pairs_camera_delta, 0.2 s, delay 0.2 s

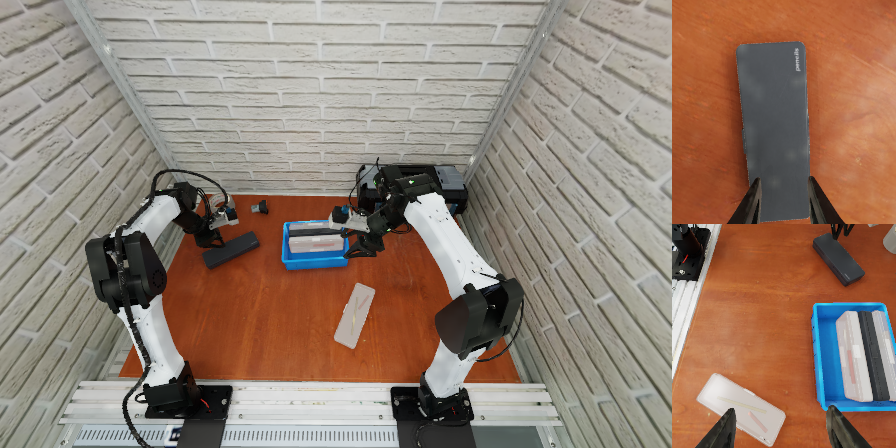R 27 54 646, -69 50 53, -10 -78 61, 60. L -397 60 864, 27 49 83, 51 66 -56, 32. Camera 800, 1 -63 -78

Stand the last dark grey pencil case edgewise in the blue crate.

R: position x=-5 y=+3 z=+2 rotation rx=-0.6 ry=+0.1 rz=-0.6 grip=+1 | L: position x=-19 y=+8 z=-3 rotation rx=-0.9 ry=-3.6 rz=+1.0 grip=-1
